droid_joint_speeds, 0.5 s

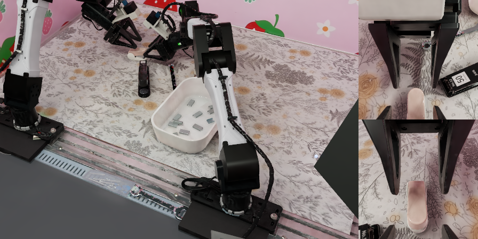R joints 36 160 136 -28 -53 -45, 432 164 40, -15 87 -48, 99 17 -2, 48. L joints 6 126 85 -45 54 85, 425 215 65, 14 -81 -58, -99 -16 -1, 44. Camera -535 -444 795, 65 34 -69, 45 -89 -2

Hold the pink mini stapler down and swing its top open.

[0.04, 0.21, 0.28, -0.05, 0.00, 0.00, 0.50, 0.03, 0.07, -0.24, 0.40, 0.21, -0.11, 0.53]
